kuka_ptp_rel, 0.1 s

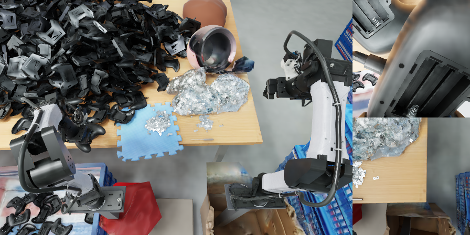R joints -13 78 98 -84 -6 -10, 278 -355 310, 46 1 -89, -1 -100 -2, 92. L joints 24 83 54 -60 5 32, 223 393 81, 6 -7 -100, -13 -99 6, 69. Camera -192 21 886, 55 -2 -84, -2 -100 1

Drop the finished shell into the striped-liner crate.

L: PTP_REL {A1 3.35, A2 0.93, A3 0.24, A4 0.04, A5 -0.15, A6 4.37}
L: GRIP(28.4)
